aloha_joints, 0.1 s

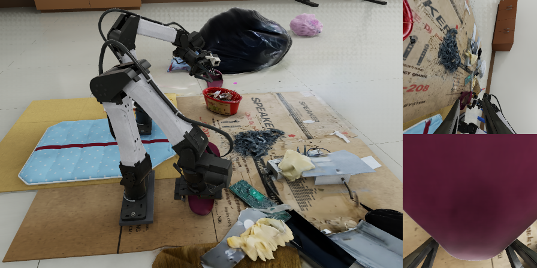R joints -27 82 35 -44 -19 -107, 197 -257 29, 14 30 -94, 98 -17 9, 92. L joints 33 74 53 -47 64 -20, 293 232 227, 63 -66 -41, 24 -34 91, 33. Camera 132 -910 687, 9 84 -54, 99 -10 0
[0.580, 1.284, 0.922, -0.827, 1.116, -0.355, 0.36, -0.467, 1.437, 0.617, -0.766, -0.332, -1.875, 1.00]

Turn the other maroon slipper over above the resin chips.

[0.580, 1.284, 0.922, -0.827, 1.116, -0.355, 0.37, -0.455, 1.438, 0.617, -0.767, -0.349, -1.860, 0.85]
